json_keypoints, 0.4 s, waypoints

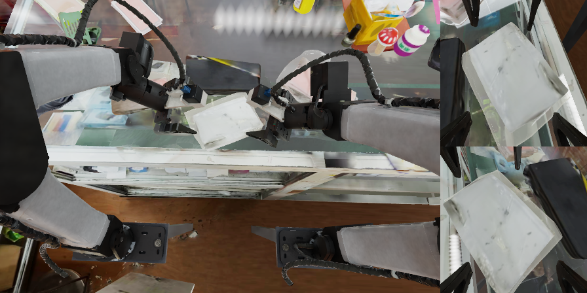R 305 -80 52, 27 73 -63, 96 -27 10, 93. L 308 74 55, -3 -74 -67, -98 15 -12, 92. Camera 55 1 565, 31 2 -95, 3 -100 -1
{"right": {"points": [272.0, -167.0, 127.4, 250.7, -64.4, 46.1, 358.6, -95.4, 57.1]}, "left": {"points": [311.2, 162.4, 136.2, 252.5, 82.3, 48.6, 362.5, 65.5, 61.9]}}

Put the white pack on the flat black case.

{"right": {"points": [271.1, -166.5, 107.0, 245.3, -63.9, 26.9, 353.7, -95.9, 30.9]}, "left": {"points": [312.5, 162.2, 112.2, 244.5, 84.8, 28.6, 356.3, 67.5, 30.3]}}
